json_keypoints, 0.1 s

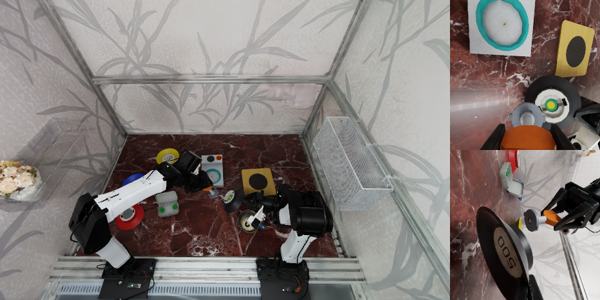R 261 -155 103, 25 97 -7, 4 7 100, 3. L 295 6 152, 24 -47 -85, 13 -85 50, 43. Camera -107 -85 905, 63 1 -78, 1 -100 -1
{"right": {"points": [231.2, -271.0, 112.1, 260.6, -155.9, 91.4, 261.6, -154.3, 114.8]}, "left": {"points": [266.6, 61.4, 254.0, 299.0, -21.5, 167.5, 290.6, 32.6, 135.7]}}

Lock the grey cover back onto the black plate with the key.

{"right": {"points": [231.3, -271.0, 112.2, 260.7, -155.8, 93.3, 261.5, -154.5, 113.2]}, "left": {"points": [278.5, 56.2, 255.6, 304.0, -10.8, 158.8, 296.6, 4.6, 148.3]}}
